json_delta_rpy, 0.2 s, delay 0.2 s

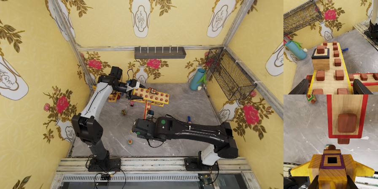R 131 59 229, 39 30 -87, -5 -93 -35, 30. L 316 63 362, -7 -95 -30, -91 19 -38, 62. Camera -141 58 882, 65 1 -76, 0 -100 -2

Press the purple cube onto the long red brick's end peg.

{"right": {"position": {"x": 5.1, "y": -1.9, "z": 1.2}, "rotation": {"roll": 0.0, "pitch": 0.0, "yaw": 0.1}, "grip": 0.00}, "left": {"grip": 0.24}}
